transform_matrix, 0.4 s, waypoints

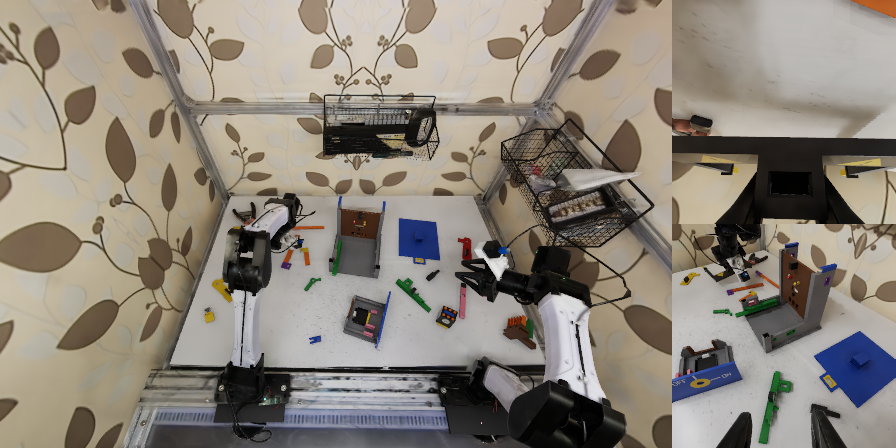R 245 -259 241, 57 70 -43, 78 -63 -1, 37. L 450 344 67, 10 60 -80, -99 0 -12, 34. Camera -127 70 889, 63 1 -78, 1 -100 -1
right matrix: 0.274 0.777 0.567 0.245 0.328 -0.630 0.704 -0.259 0.904 -0.007 -0.428 0.241; gripper: 0.037
left matrix: 0.071 -0.993 0.099 0.450 -0.803 0.002 0.596 0.344 -0.592 -0.122 -0.797 0.067; gripper: 0.034

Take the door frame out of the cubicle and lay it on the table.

left matrix: -0.023 -0.999 0.031 0.448 -0.784 0.038 0.619 0.358 -0.620 -0.010 -0.785 0.056; gripper: 0.023
